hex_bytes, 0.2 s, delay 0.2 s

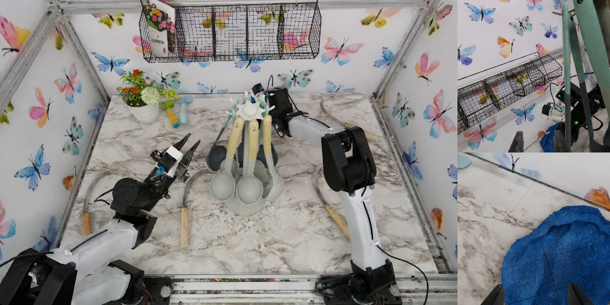R 86 767 703, -40 60 69, 86 0 50, 54. L -102 529 400, 61 -33 72, 79 38 -49, 22. Camera 835, -2 83 56, 100 2 0

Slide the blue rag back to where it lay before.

7F38018067F17F57FC687800800800800800800C0F
